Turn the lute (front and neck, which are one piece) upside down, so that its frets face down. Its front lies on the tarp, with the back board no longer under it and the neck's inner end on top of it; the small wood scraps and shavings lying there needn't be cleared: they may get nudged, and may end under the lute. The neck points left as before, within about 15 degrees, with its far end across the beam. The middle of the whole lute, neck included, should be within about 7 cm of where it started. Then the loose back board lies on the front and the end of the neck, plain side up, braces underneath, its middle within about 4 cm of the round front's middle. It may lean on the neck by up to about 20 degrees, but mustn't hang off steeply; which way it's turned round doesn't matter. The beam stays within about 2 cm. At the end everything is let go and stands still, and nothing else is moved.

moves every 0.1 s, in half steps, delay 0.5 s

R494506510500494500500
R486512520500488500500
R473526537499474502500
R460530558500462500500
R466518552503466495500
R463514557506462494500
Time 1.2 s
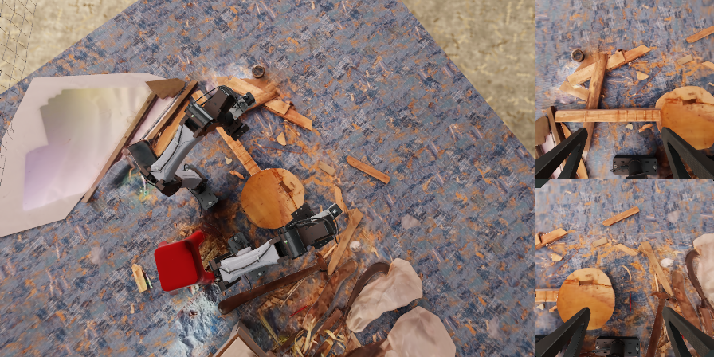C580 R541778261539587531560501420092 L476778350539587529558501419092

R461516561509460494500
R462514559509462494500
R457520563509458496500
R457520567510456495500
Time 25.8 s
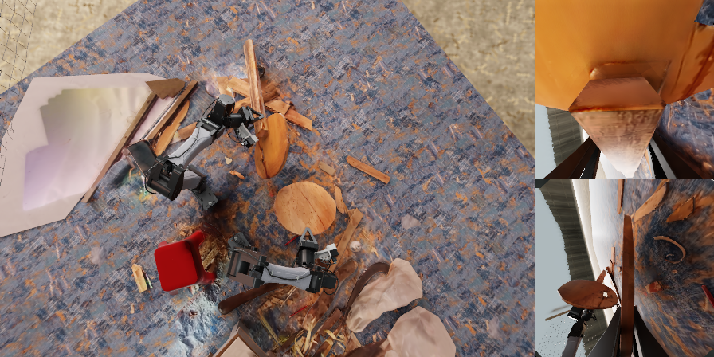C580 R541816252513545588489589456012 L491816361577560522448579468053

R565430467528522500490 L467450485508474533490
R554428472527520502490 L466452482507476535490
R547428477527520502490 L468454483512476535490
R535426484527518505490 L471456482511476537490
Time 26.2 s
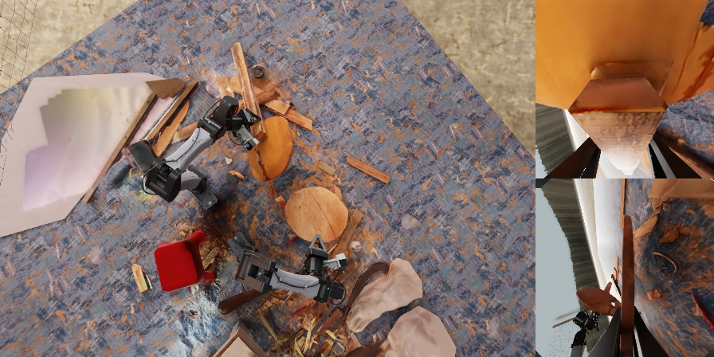C580 R550813245520543588485590459012 L486819358561576524434565463052

R528426491527516505490 L474462482513476541490
R522432499526514504490 L481472477512476542490
R517436503525512501490 L483482471512476547490
R517442503522512499490 L492490460513474545490
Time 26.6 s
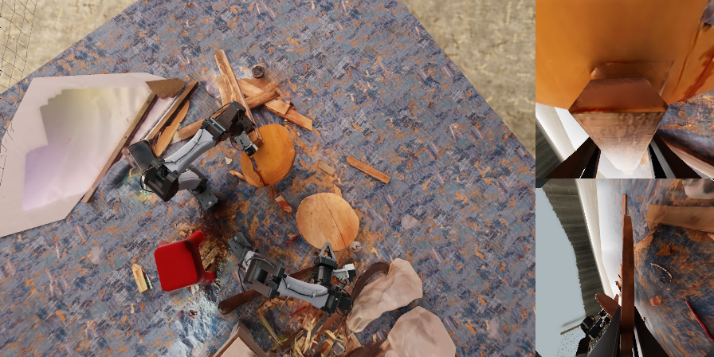C580 R556810240524542588480590462012 L481822352541588523422547458052

R517444503521510496490 L496494453512474542490
R520446502520510494490 L495490462514472534490
R520446502519510492490 L497490463515470530490
R520448502519510492490 L498492461517470526490
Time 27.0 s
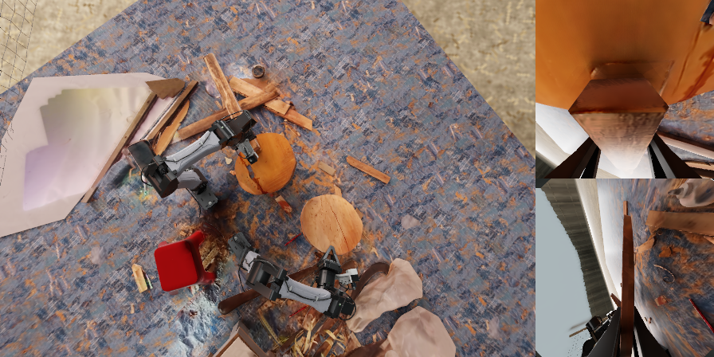C580 R557808238525540588475590466012 L479824344519596522414527458052

R520452502519510492490 L497496451516470528490
R514462504516508493490 L488490465516474524490
R509472505513504494490 L482486468516472524490
R505480503508502495490 L476484474515474521490
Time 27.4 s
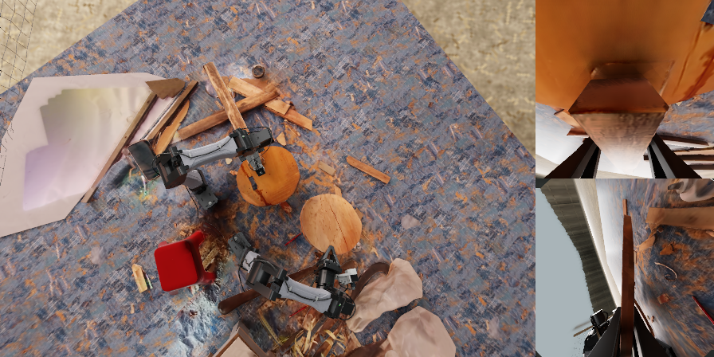C580 R557807238525540588473590467012 L484829334502598520411511456052

R503486502503502495490 L473484475514474523490
R502494501 L471484475514478523490
L467480480514480523490
L464476486513482522490
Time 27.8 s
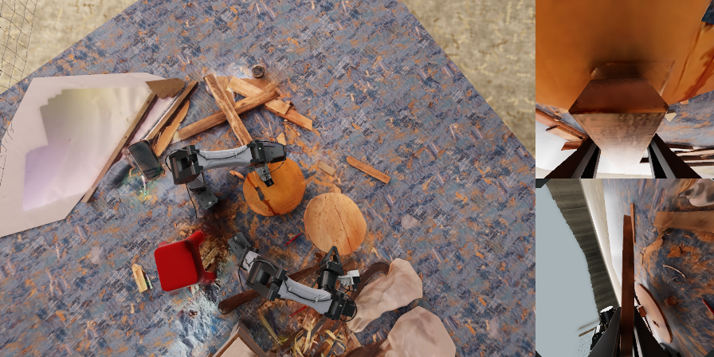C580 R559802238529534590473593474012 L489835324493598519413504450052

L462470493513484522490
L458470496513486522490
L458470496513486522490
L456472492512488523490
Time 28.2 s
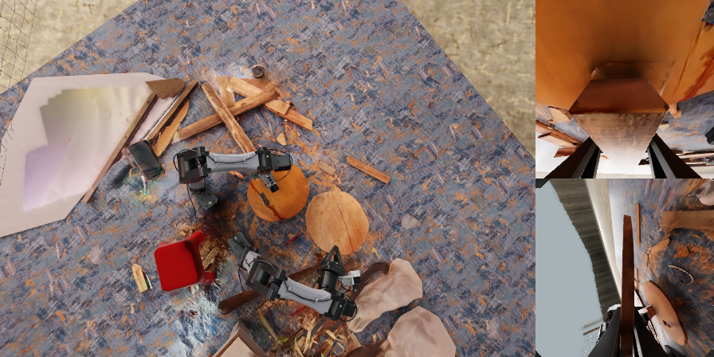C580 R560801239530532590473593476012 L491838318490598519416501446052

L456474492512488523490
L456474492512488523490
R497504501 L455470496513488524490
R497506501 L456466504514490523490
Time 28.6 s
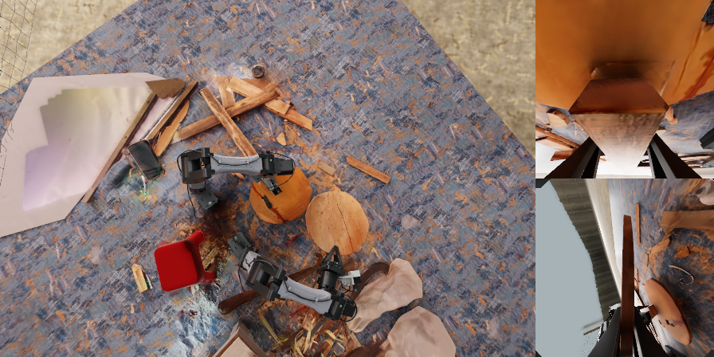C580 R560801239530532590473593476012 L492839316489598518417501444052

R497504501 L454464507514490523490
L450464509514490523490
L450464509514490523490
L450464509514492523490
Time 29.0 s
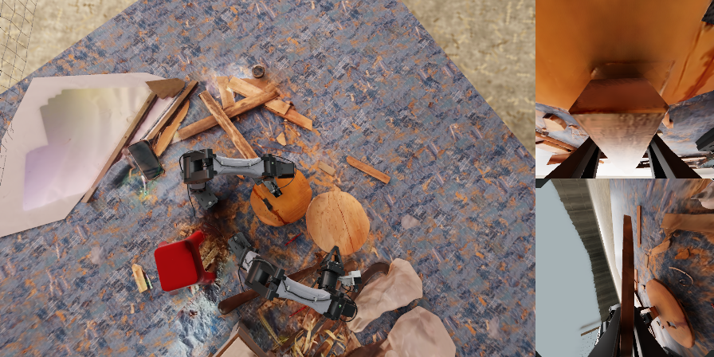C580 R560801239530532590475594475012 L493841314488598517418500443052

L450466509513494522490
L444474511512496523490
L442480512510496527490
L444482508506498525490
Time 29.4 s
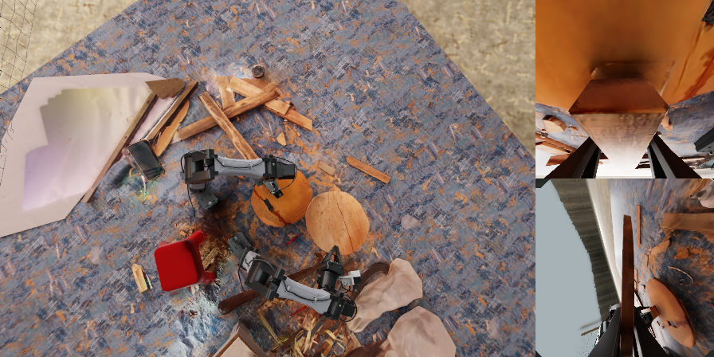C580 R560801239530532590475594475012 L493841313488598517419500442052

L451486503504500521490
L461490502501500517490
L471492499499502513490
L476494497498502511490
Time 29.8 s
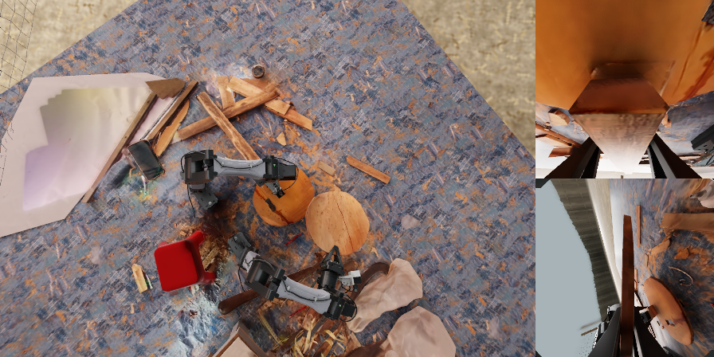C580 R560801239530532590475594475012 L493838314486597521420502440052

L485494498499500506490
L491496499
L497498498
hold
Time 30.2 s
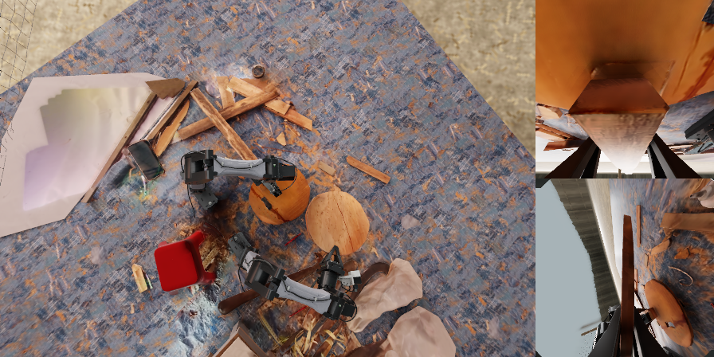C580 R560801239530532590475594475012 L489837315479595523421497439052

hold
hold
L500508500499502497490
L498518499
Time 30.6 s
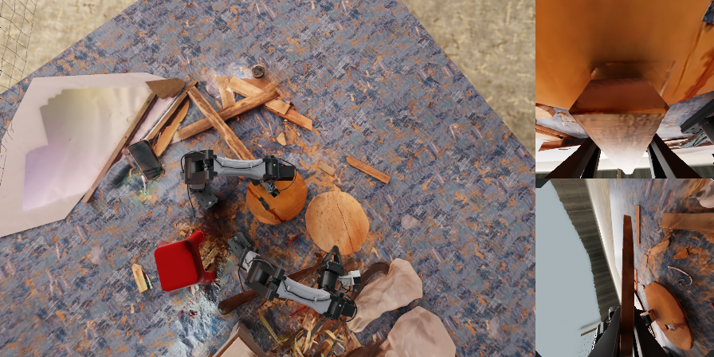C580 R560801239530532590475593475012 L487837315477595523421495439052

L498540499499506495490
L498562499498508492490
L499568497498508492490
L508562498498508492490
L517544499499506490490
L517536499499504490490
L514522497500504493490
L508514495
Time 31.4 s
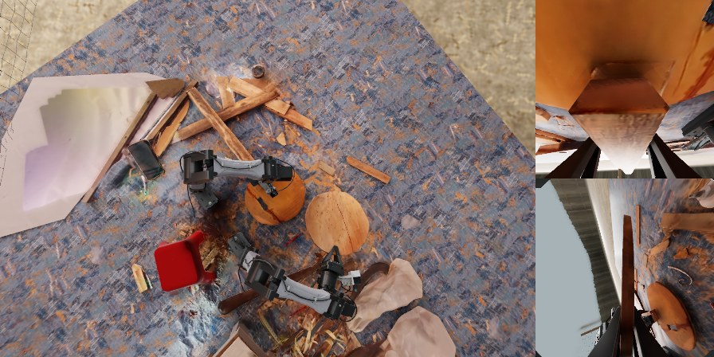C580 R560801239530532590475593475012 L485842315477595523420495440052

R495502504502498501490 L507482492499502497529
R490506508 L509454494499502497529
R491506506 L510456495498500496525
R473514521503494502490 L506460506492498493500
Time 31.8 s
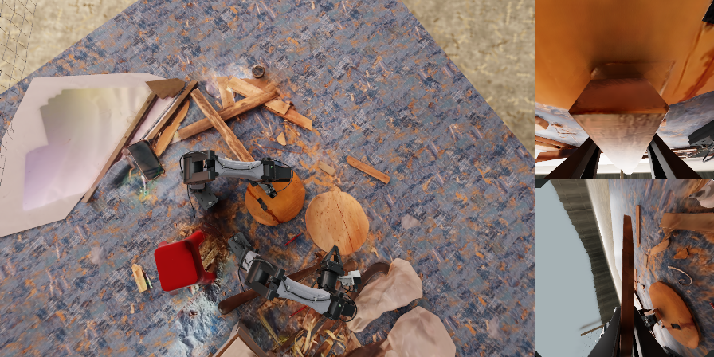C580 R560801239530532590475593475012 L487844314481595523419498442052

R457524532503488502490 L491472518489496496500
R451526538503486502490 L491476523488498497500
R444528546503484502490 L494474536487498490500
R438530549505482503490 L495478539487500490500
